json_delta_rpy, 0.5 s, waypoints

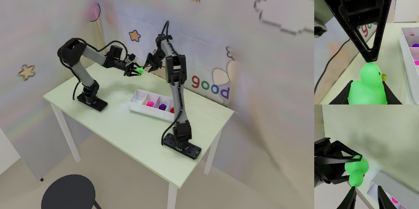R 282 93 168, -28 54 -79, 34 -72 -61, 36. L 274 141 137, 43 -84 -34, -90 -39 -17, 44. Camera -690 -594 1057, 60 38 -71, 53 -85 0

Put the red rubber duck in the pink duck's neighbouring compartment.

{"right": {"position": {"x": -31.4, "y": -78.7, "z": 6.0}, "rotation": {"roll": -10.0, "pitch": -3.4, "yaw": -3.0}}, "left": {"position": {"x": -2.7, "y": 0.5, "z": -4.3}, "rotation": {"roll": 0.0, "pitch": 1.3, "yaw": 0.1}, "grip": 0.43}}
